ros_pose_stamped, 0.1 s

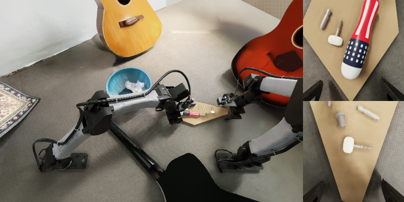R 259 -396 18, -2 38 -92, 100 4 -1, 92. L 234 -128 29, 7 -38 -92, -98 -19 0, 92. Camera -83 3 731, 49 0 -87, 0 -100 0
right_pose: {position: {x: 0.2586, y: -0.3963, z: 0.0176}, orientation: {x: -0.681, y: -0.706, z: -0.132, w: 0.142}}
right_gripper: {position: 0.0918}
left_pose: {position: {x: 0.2337, y: -0.1277, z: 0.0290}, orientation: {x: 0.756, y: -0.625, z: 0.152, w: 0.127}}
left_gripper: {position: 0.0918}

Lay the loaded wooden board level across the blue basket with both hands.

left_pose: {position: {x: 0.2334, y: -0.1207, z: 0.0160}, orientation: {x: 0.760, y: -0.623, z: 0.142, w: 0.120}}
